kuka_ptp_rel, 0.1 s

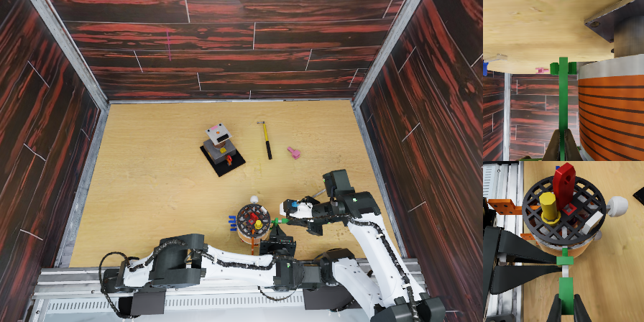R joints 8 51 41 -67 -42 -72, 135 -174 152, 7 68 -73, 99 -10 0, 11. L joints -93 127 97 -56 -63 94, 126 -134 115, 88 -8 -47, 9 100 -1, 7. Camera -108 -8 936, 50 -3 -86, -3 -100 1

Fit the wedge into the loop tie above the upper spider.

R: PTP_REL {A1 -0.09, A2 0.28, A3 0.47, A4 -0.82, A5 0.11, A6 -0.20}
R: GRIP(0.0)
L: GRIP(0.0)
